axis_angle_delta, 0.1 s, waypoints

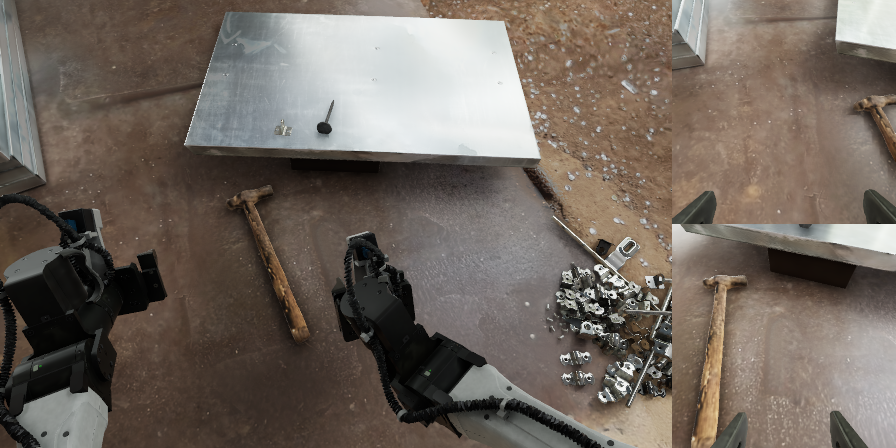R 323 -13 127, 77 21 -60, 26 -97 0, 55. L 342 329 169, 76 12 -63, 17 -99 1, 93. Camera 76 31 813, 44 -2 -90, -3 -100 0

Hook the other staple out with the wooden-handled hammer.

right position: -1.1 -4.0 0.0; rotation: -0.29 0.94 -0.17 5.3; gripper: 6.4
left position: -2.1 -2.9 -2.0; rotation: 0.04 0.76 0.65 2.3; gripper: 9.4
